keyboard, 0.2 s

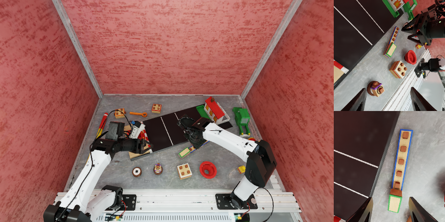R 163 766 406, 13 94 31, 64 16 -75, 52. L -89 692 337, 77 58 27, 64 -64 -43, 63. Camera 886, 1 78 63, 100 -1 0

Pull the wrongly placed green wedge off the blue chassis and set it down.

R> a18 f5 s6 k5 e2 j3 x1 L> d1 r1 s1 x1
